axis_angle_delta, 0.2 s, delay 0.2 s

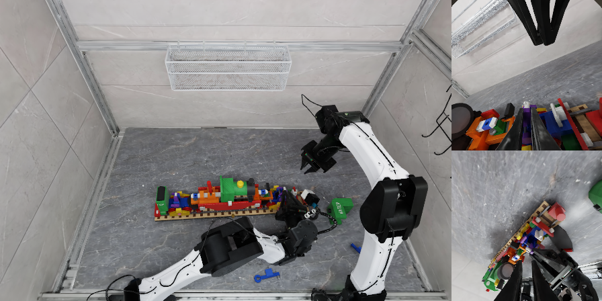R 386 -213 181, 6 27 -96, -75 -63 -22, 14. L 332 -156 104, 100 8 0, 7 -89 -44, 12. Camera -120 65 888, 64 -1 -77, 0 -100 1

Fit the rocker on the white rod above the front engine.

right position: 0.0 0.0 0.0; gripper: 1.4
left position: -0.1 1.5 0.4; rotation: -1.00 -0.05 -0.03 19.5; gripper: 0.0
